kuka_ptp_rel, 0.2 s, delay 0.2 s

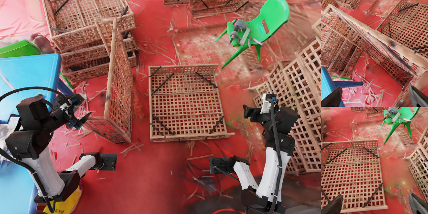R joints -18 52 64 -48 -15 -10, 276 -443 571, 83 1 -55, 0 -100 -1, 92. L joints 5 66 115 -91 20 48, 205 362 696, 72 -27 -64, -60 -69 -40, 92. Camera -48 19 1314, 38 1 -92, 3 -100 0

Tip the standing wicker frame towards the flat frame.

L: PTP_REL {A1 0.55, A2 -3.25, A3 -5.18, A4 -0.07, A5 4.56, A6 13.07}
